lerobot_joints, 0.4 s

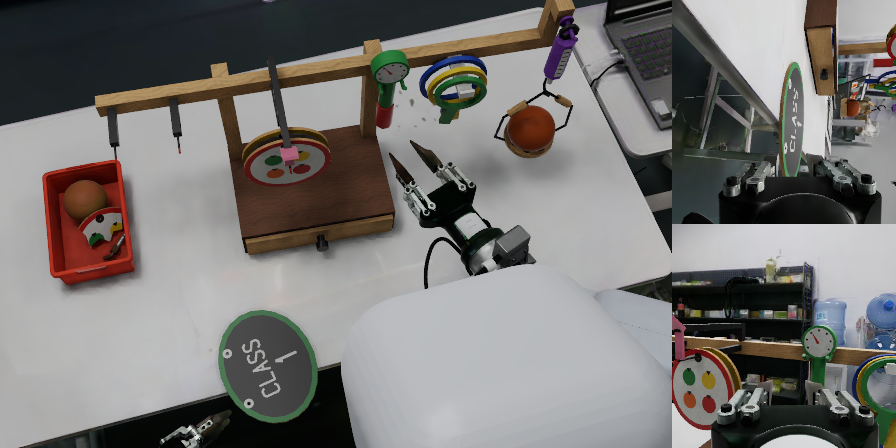R joints -44 24 -24 118 50 16 31, 538 -180 280, 95 31 -3, 31 -95 0, 36. L joints 30 -21 71 -88 -126 8 50, 298 167 25, 42 -87 -27, 13 -23 96, 31. Camera -31 79 1314, 42 -12 -90, -27 -96 0
{"right_j1.pos": -43.9, "right_j2.pos": 23.9, "right_j3.pos": -24.0, "right_j4.pos": 117.8, "right_j5.pos": 50.5, "right_j6.pos": 15.8, "right_j7.pos": 30.9, "right_grip.pos": 40, "left_j1.pos": 30.1, "left_j2.pos": -21.3, "left_j3.pos": 70.9, "left_j4.pos": -87.6, "left_j5.pos": -125.8, "left_j6.pos": 8.4, "left_j7.pos": 50.0, "left_grip.pos": 35}

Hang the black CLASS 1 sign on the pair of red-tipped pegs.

{"right_j1.pos": -43.9, "right_j2.pos": 23.9, "right_j3.pos": -24.0, "right_j4.pos": 117.8, "right_j5.pos": 50.5, "right_j6.pos": 15.8, "right_j7.pos": 30.9, "right_grip.pos": 42, "left_j1.pos": 34.7, "left_j2.pos": -28.7, "left_j3.pos": 70.9, "left_j4.pos": -77.3, "left_j5.pos": -125.4, "left_j6.pos": 5.7, "left_j7.pos": 62.9, "left_grip.pos": 34}
